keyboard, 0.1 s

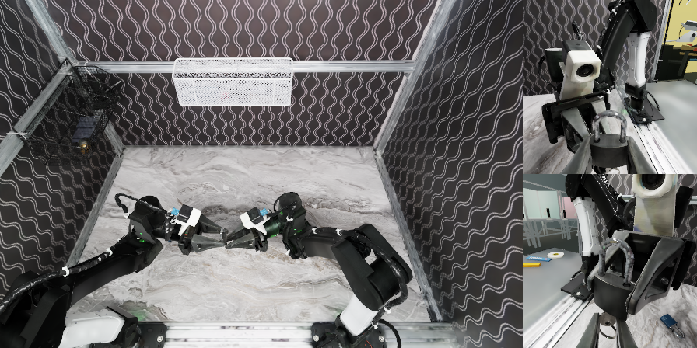R -86 673 313, -92 -1 -39, -39 -6 92, 15. L -106 641 311, 98 0 -18, -18 1 -98, 32. Camera 892, 0 78 63, 100 0 0

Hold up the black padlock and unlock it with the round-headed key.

R> x15 L> x32
